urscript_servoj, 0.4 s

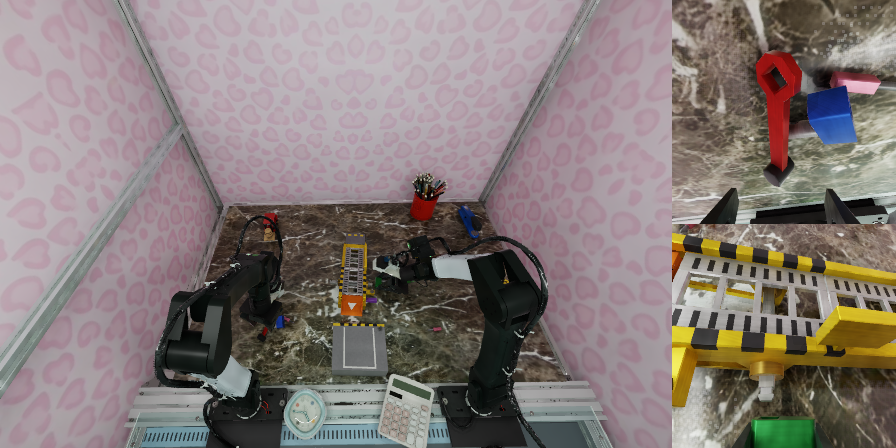R joints 16 112 57 -11 -45 -57, 343 -81 27, 9 76 -64, 99 -12 0, 37. L joints -7 90 54 -68 -3 12, 193 286 54, -25 8 -96, -33 -94 0, 55. Camera -122 59 876, 65 1 -76, -1 -100 -2
servoj([0.2707, 1.9491, 1.0009, -0.1903, -0.7782, -0.9947]) # right
rq_move(150) # right
servoj([-0.1225, 1.5725, 0.9365, -1.1861, -0.0541, 0.2063]) # left
rq_move(102) # left

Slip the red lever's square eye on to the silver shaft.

servoj([0.2720, 1.9468, 0.9966, -0.1875, -0.7948, -0.9972]) # right
rq_move(184) # right
rq_move(100) # left
